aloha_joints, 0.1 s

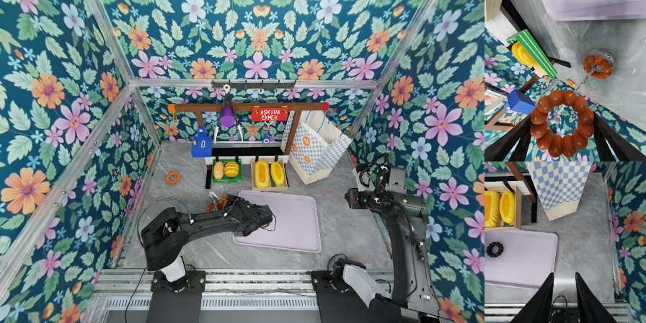R joints -13 55 69 -69 -9 -10, 232 -334 256, 56 1 -83, 0 -100 -1, 33. L joints -63 93 66 -67 -56 34, 247 134 160, 73 43 -54, -68 36 -64, 75. Camera -127 72 901, 63 -1 -78, 0 -100 1
[-1.105, 1.621, 1.148, -1.173, -0.977, 0.591, 0.81, -0.234, 0.967, 1.206, -1.206, -0.153, -0.178, 0.36]

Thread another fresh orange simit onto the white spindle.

[-1.095, 1.636, 1.170, -1.217, -1.021, 0.583, 0.77, -0.234, 0.967, 1.206, -1.206, -0.153, -0.178, 0.35]
